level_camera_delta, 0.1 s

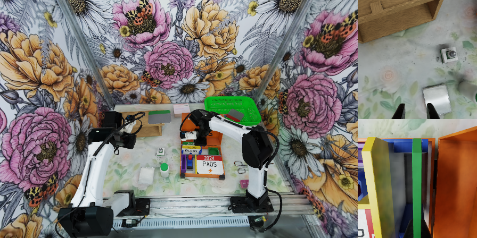R 106 788 469, -19 98 0, 4 0 100, 7. L -234 645 401, 11 88 46, 97 0 -24, 25. Camera 881, 0 76 65, 100 0 0

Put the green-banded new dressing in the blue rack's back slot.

R506492495498500497514 L500500500500500500475
